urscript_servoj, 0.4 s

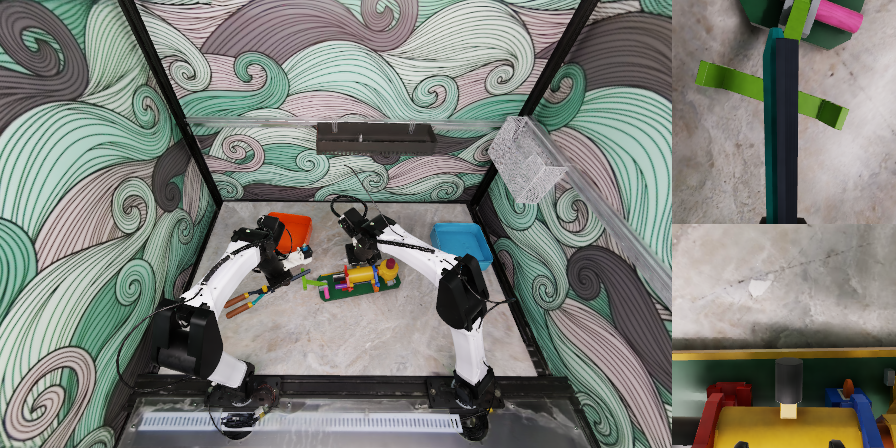R joints 41 119 104 -61 7 28, 364 -24 117, 28 6 -96, 20 -98 0, 37. L joints -13 86 70 -65 12 45, 271 204 137, 10 -23 -97, -86 -51 3, 12. Camera -135 54 887, 65 0 -76, 1 -100 1
servoj([0.7094, 2.0794, 1.8181, -1.0648, 0.1292, 0.4868]) # right
rq_move(154) # right
servoj([-0.2239, 1.5068, 1.2154, -1.1428, 0.2016, 0.7809]) # left
rq_move(224) # left

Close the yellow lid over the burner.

servoj([0.6821, 2.0931, 1.8620, -1.0953, 0.1243, 0.4609]) # right
rq_move(153) # right
servoj([-0.2687, 1.5355, 1.2611, -1.1546, 0.1966, 0.7507]) # left
rq_move(255) # left
